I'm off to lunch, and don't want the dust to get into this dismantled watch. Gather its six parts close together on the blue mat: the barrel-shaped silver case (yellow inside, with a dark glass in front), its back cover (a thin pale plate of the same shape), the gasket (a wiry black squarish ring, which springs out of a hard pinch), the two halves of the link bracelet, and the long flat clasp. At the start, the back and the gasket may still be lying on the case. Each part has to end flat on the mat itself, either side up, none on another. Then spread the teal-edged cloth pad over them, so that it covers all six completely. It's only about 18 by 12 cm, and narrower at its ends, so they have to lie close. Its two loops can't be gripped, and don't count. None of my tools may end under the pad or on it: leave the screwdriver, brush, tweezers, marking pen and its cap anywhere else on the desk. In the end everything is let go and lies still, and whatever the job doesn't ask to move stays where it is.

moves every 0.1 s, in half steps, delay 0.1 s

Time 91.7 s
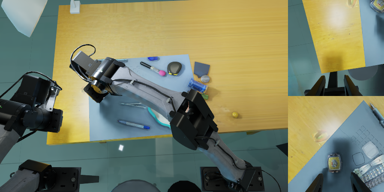C571 R459700326477595522566498575047 L428688293502598518599501488034

R492518501
R497518499
R500512500
R500506500
hold
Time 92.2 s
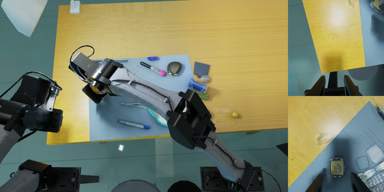C571 R458702326477595521565499576047 L428688293502598518599501488034

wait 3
R500510500500498500500
R500520500500496500500
R500524500500494500500
R506532498499494498500
R509540495497492497500
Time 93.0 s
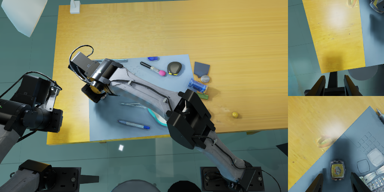C571 R456702327474594522564499577047 L428688293502598518599501488034

R511542494496494495500
R509536497497494497500
R512534498497496497500
R514532497496496495500
R514526497496498495500
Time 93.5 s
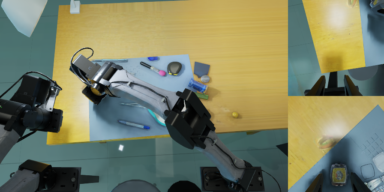C571 R456706326473594521561499579047 L428688293502598518599501488034

R515522499
R515520499
R515526499496502495500
R513526495496502495500
R509522497
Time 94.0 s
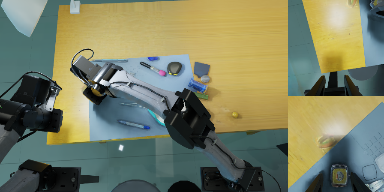C571 R457707326474594520560499580047 L428688293502598518599501488034

R508516499
R506510500
R506510498
R508510497
R508510499
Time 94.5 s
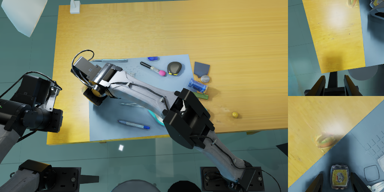C571 R457708326474595520560499580047 L428688293502598518599501488034

R508508499
R504504499
hold
hold
hold
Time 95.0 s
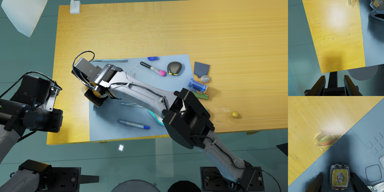C571 R457709325475595519560499580047 L428688293502598518599501488034

R501498502500500500480
R501498502500500500480
R501498502500500500489
R501498502500500500495
R501498502500500500495
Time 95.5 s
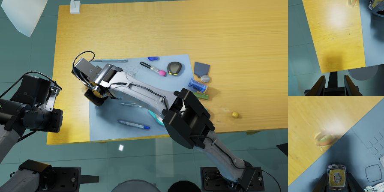C571 R457710325475595519560499580032 L428688293502598518599501488034

R501498502500500500495
R501472502500500500505
R503444501
R512434504500512500500
R524434509501524502500
R544452510500540500500
R556454515502550499500
R563450518504556501500
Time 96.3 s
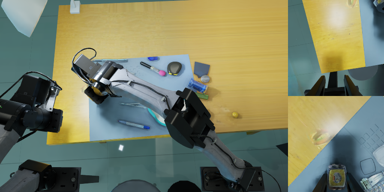C571 R461708326480596519570501572032 L428688293502598518599501488034

R561436524510560503500
R558430527512562504500
R557430529513562506500
R560438528512562504500
R564442527511564502500
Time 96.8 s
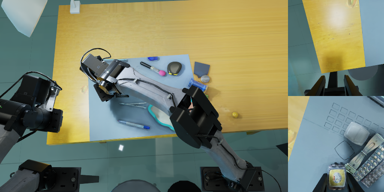C571 R471708329489597523590500544032 L428688293502598518599501488034

R564440527513564502500
R565440524513564502500
R568440521513562500500
R570440520511562501500
R572442520510562499500
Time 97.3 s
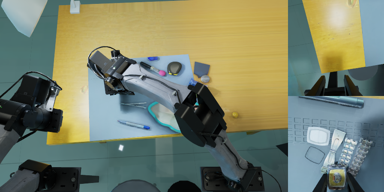C571 R480707333498596528600500509032 L428688293502598518599501488034

R572444518509560497500
R558444510509546497500
R551446508511544496500
R547448507511544496500
R543448509511540496500
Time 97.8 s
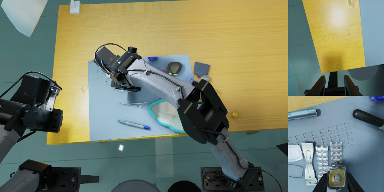C571 R488707335507596527598499480032 L428688293502598518599501488034

R539454508509530497500
R533458510509520497500
R529464509509512497500
R528468507509508495500
R527474505511506494500
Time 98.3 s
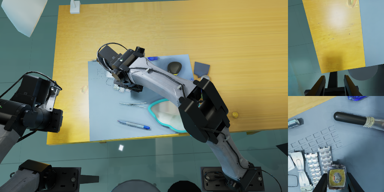C571 R491708336510596526595499469032 L428688293502598518599501488034

R523472507511506496500
R518466509512504498500
R518464509511504496500
R517464507509504497500
R517464507509504497500
